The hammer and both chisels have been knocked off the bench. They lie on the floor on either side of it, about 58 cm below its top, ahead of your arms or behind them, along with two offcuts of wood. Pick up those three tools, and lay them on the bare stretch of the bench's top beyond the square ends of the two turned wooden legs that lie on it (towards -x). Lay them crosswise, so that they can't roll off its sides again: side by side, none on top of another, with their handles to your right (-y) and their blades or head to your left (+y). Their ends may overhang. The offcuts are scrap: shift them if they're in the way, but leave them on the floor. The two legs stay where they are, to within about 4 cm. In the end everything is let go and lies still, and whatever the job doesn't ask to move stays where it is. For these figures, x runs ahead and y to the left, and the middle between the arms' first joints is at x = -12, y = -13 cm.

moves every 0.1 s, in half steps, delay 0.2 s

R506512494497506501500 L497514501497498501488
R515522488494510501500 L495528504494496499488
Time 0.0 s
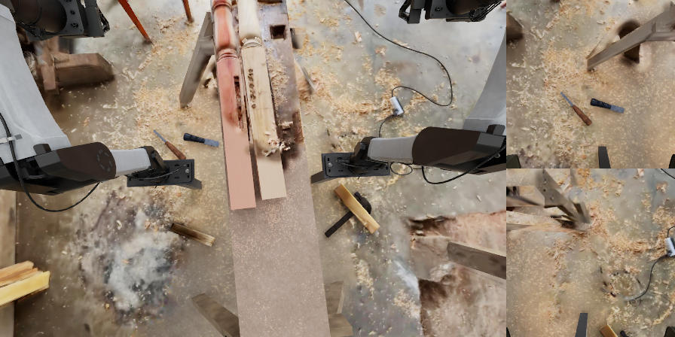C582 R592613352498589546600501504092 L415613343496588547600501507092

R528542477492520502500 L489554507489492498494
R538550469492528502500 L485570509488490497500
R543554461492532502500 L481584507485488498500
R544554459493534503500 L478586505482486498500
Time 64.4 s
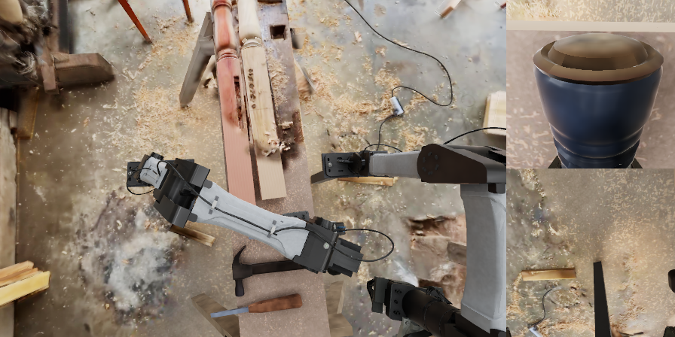C582 R581646203499600497401500517091 L529668233499600501512501401045

L497496501
L496496502
L497472501
L496450502
L489412495499500494500
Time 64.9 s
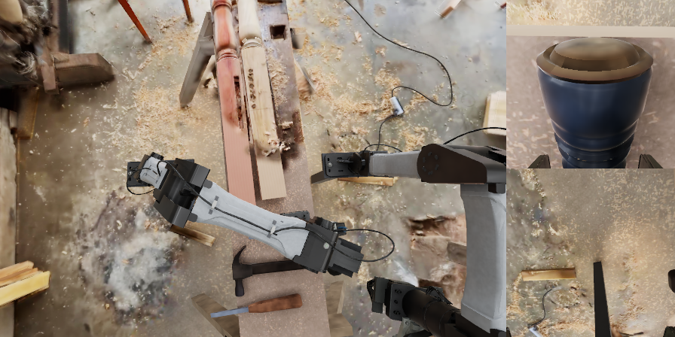C582 R581646203499600497401500517091 L529668233500600501512501401056

L484390488496502488500
L468388494493500484537
L457384504489500479537
L449390522490498478517
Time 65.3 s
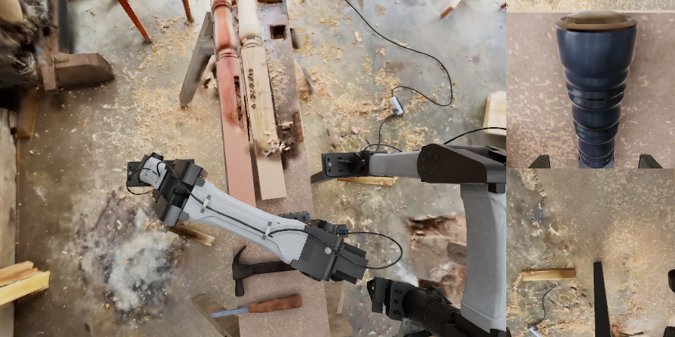C582 R581646203499600497401500517091 L526658232500600502510502400075

L437410536492496483500
L442440540495496490500
L452460539495496492500
L471476527497496493500
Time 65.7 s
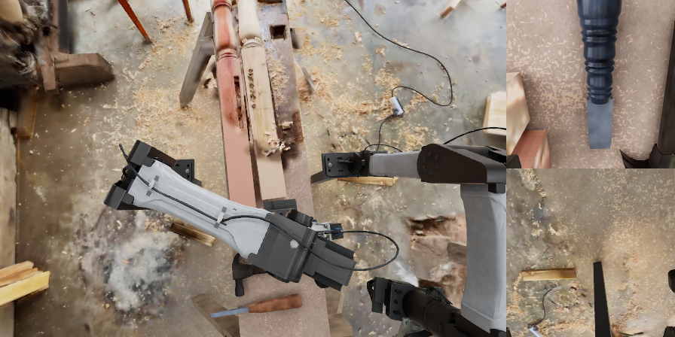C582 R581646203499600497401500517091 L517642236510599497509496400092

L483484520498496496500
L492488516
L495490516
L496490514
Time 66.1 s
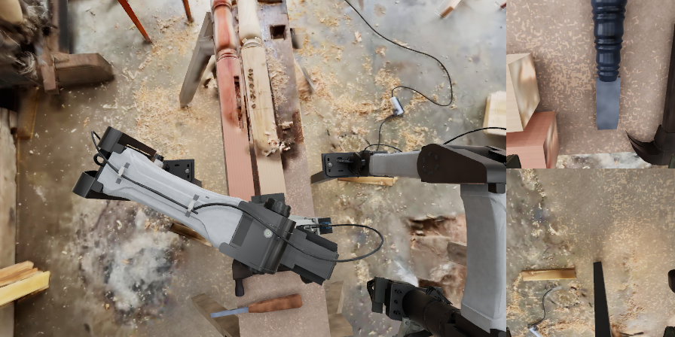C582 R581646203499600497401500517091 L514640237512599496509495401092

L496488514
L496488514
L496488514
L496488514
L496488514
L497490512
L499494506
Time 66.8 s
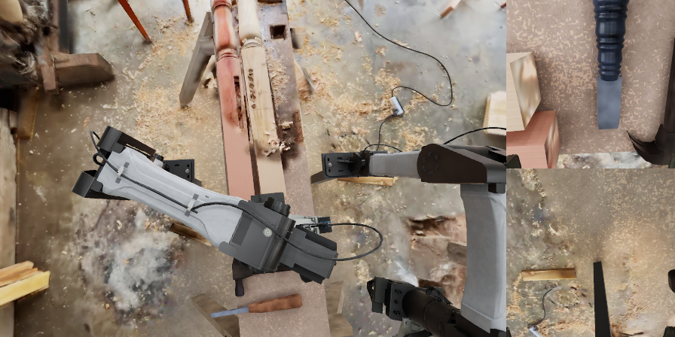C582 R581646203499600497401500517091 L514639238512599496510495401092

hold
hold
hold
hold
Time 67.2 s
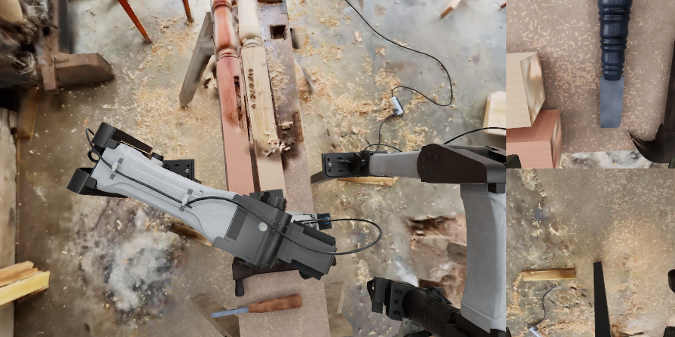C582 R581646203499600497401500517091 L514638239513599496511495401092

hold
hold
hold
hold
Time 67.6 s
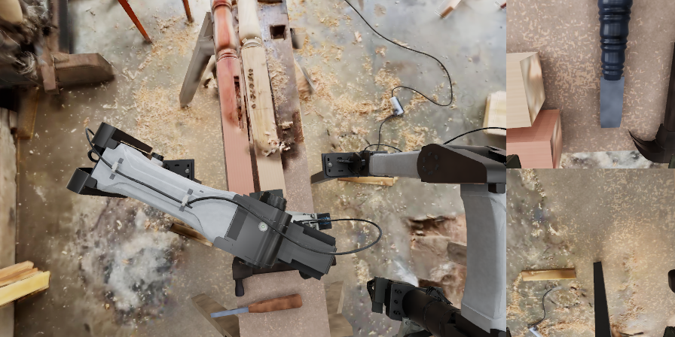C582 R581646203499600497401500517091 L514638239513599496511495401092

hold
hold
hold
hold
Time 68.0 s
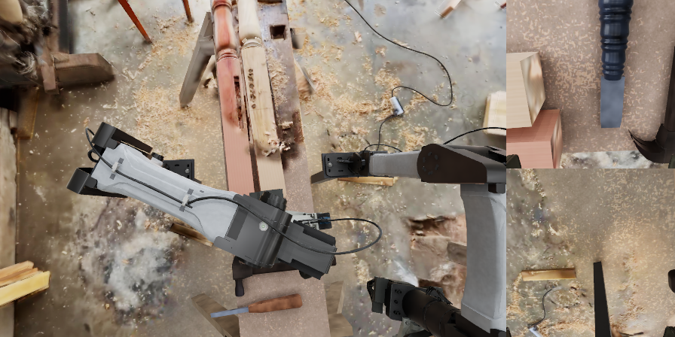C582 R581646203499600497401500517091 L514639239513599496511495401092

hold
